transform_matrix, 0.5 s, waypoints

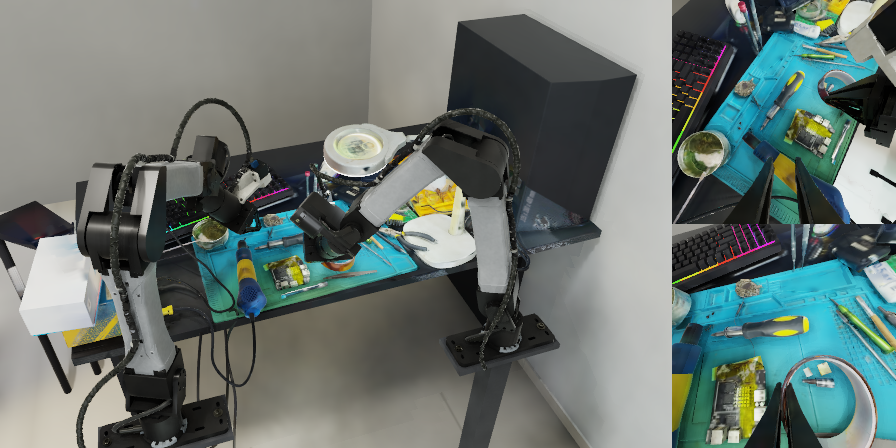R 325 -50 52, 72 3 -69, -8 -99 -13, 7. L 351 85 134, 33 -53 -78, -85 -53 0, 23. Camera -601 208 854, 76 -24 -61, -31 -95 0
right matrix: 0.689 -0.076 0.721 0.325 -0.146 -0.989 0.035 -0.050 0.710 -0.129 -0.692 0.052; gripper: 0.007
left matrix: 0.410 -0.850 0.330 0.351 -0.667 -0.526 -0.527 0.085 0.622 -0.004 -0.783 0.134; gripper: 0.023

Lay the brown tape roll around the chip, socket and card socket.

right matrix: 0.667 -0.081 0.740 0.330 -0.172 -0.984 0.048 -0.045 0.725 -0.159 -0.671 0.062; gripper: 0.000
left matrix: 0.409 -0.851 0.331 0.351 -0.668 -0.526 -0.527 0.085 0.622 -0.006 -0.783 0.134; gripper: 0.024
